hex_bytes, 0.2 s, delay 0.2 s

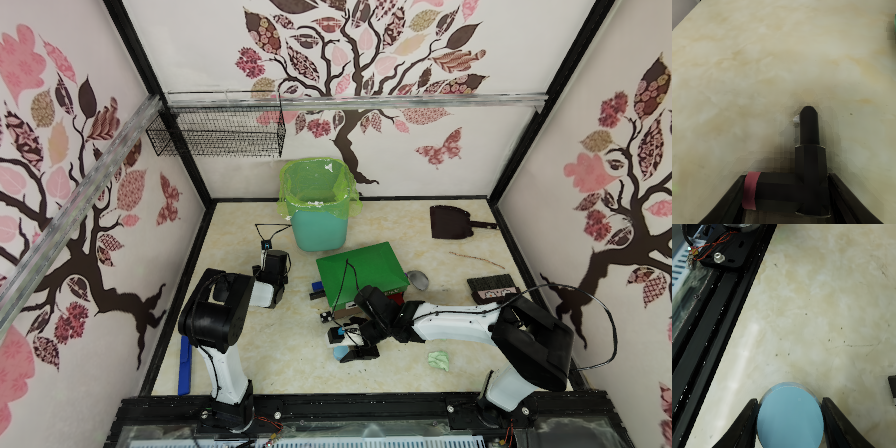R 6 830 261, -69 70 -18, -26 0 97, 47. L -236 869 541, -30 61 73, 95 14 27, 56. Camera 889, -1 76 64, 100 1 0

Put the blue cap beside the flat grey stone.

77D7B873A81C768800FE5800800800800800800D54
